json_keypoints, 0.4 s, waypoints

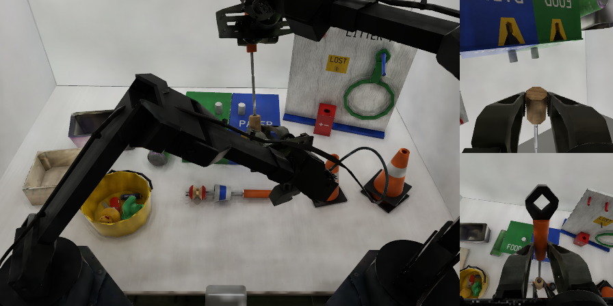R 410 -43 367, 74 11 -66, 15 -99 1, 20. L 327 -57 194, 86 48 -16, -46 87 15, 23. Camera -257 -6 697, 72 1 -70, 1 -100 0
{"right": {"points": [321.6, -56.5, 446.4, 407.3, -23.5, 366.6, 413.4, -63.0, 366.8]}, "left": {"points": [223.7, -115.3, 212.8, 317.0, -38.4, 197.5, 337.1, -76.2, 190.9]}}

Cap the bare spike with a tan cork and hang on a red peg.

{"right": {"points": [316.8, -56.6, 439.1, 404.0, -33.2, 359.4, 407.1, -53.0, 359.5]}, "left": {"points": [223.6, -115.2, 212.7, 322.4, -48.4, 195.7, 331.6, -65.9, 192.6]}}
